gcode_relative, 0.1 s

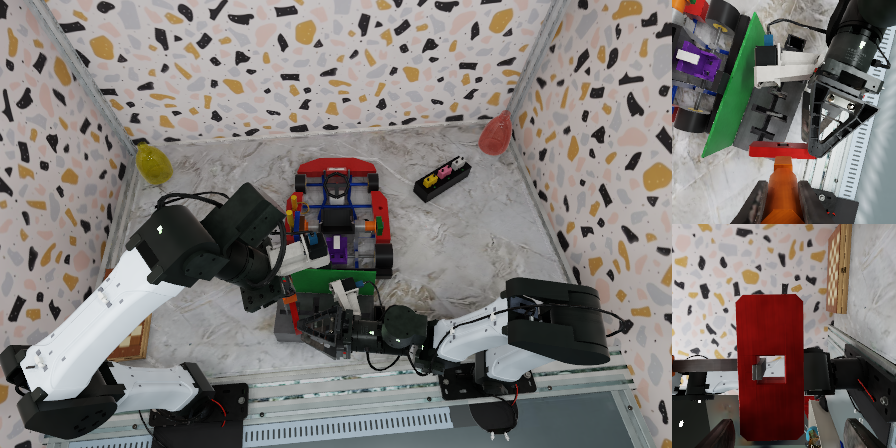R 84 67 167, 18 98 -1, 0 -1 -100, 66. L 120 85 295, 9 -42 -90, -97 -22 0, 19. Camera -157 17 910, 54 -3 -84, -8 -100 -2

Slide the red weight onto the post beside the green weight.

T1 G91 G1 X0.0 Y0.0 Z0.0 A-0.1 B0.2 C0.0 S66.5
T2 G91 G1 X0.0 Y0.0 Z0.0 A0.0 B0.0 C0.0 S5.4
